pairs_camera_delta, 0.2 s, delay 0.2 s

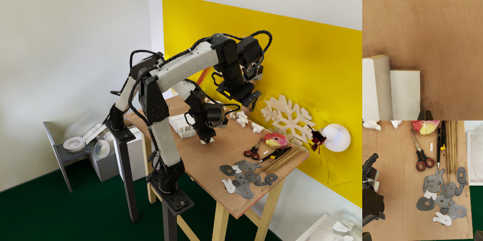R 208 -62 858, 37 57 73, 59 46 -66, 94. L 121 94 1140, 26 70 67, 37 57 -73, 0. Camera 740, 0 -83 -56

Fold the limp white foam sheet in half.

R: position x=+0 y=+0 z=+0 grip=+1 | L: position x=+8 y=+14 z=+4 rotation rx=-2.7 ry=+0.3 rz=-0.5
